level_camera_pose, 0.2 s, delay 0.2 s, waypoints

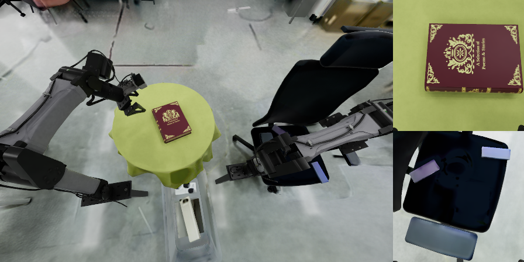R 592 459 214, 53 83 18, 33 0 -94, 92. L -211 521 375, 54 79 28, 46 1 -89, 92. Camera 1473, 8 90 42, 100 -8 0
R648615304553583518533500406092 L447630344554579528546501411092

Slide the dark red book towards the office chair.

R649613303557580519531500405092 L449630344557578526543499410092
